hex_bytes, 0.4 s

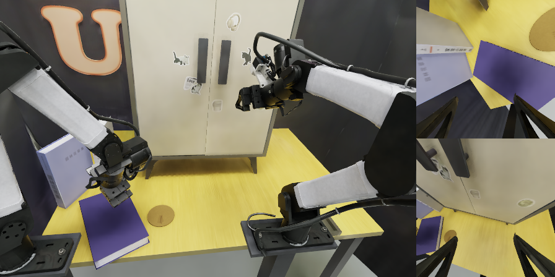R 153 258 650, -32 59 74, 92 1 39, 91. L -273 508 509, -34 84 43, 68 53 -50, 91. Camera 683, 4 52 85, 100 -7 0

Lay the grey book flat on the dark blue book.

8008008008008008000027FF34374D63C74463000A
